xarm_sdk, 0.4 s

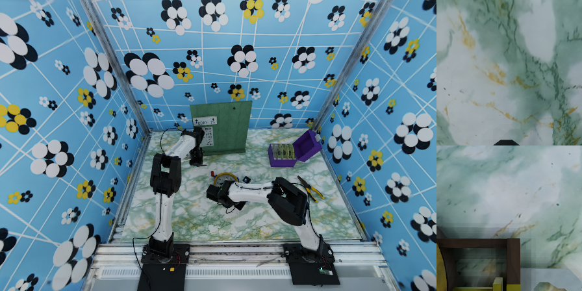R 248 -33 25, 45 -38 -81, -65 -76 0, 15. L 434 194 51, 6 -1 -100, 100 3 6, 16. Camera -129 66 893, 64 1 -77, 0 -100 -2
right.set_servo_cartesian([248.1, -33.3, 24.7, 179.9, -36.0, -40.4])
right.set_gripper_position(140)
left.set_servo_cartesian([434.3, 194.5, 50.8, 176.4, 1.0, 91.9])
left.set_gripper_position(143)

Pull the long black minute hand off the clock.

right.set_servo_cartesian([246.2, -34.3, 23.6, 179.7, -35.6, -40.4])
right.set_gripper_position(0)
left.set_servo_cartesian([427.6, 195.4, 19.9, 179.4, 0.3, 91.9])
left.set_gripper_position(0)
